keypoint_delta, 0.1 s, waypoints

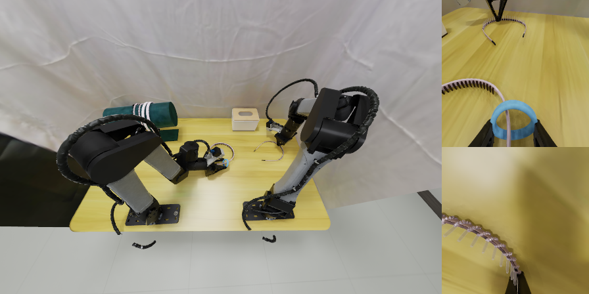R 328 556 392, 0 100 0, 79 0 62, 3. L 17 540 263, 90 38 21, 23 -1 -97, 40. Camera 569, 1 83 55, 100 -1 0

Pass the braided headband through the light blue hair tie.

R498467500505500498498500492 L499501501491500538509500460
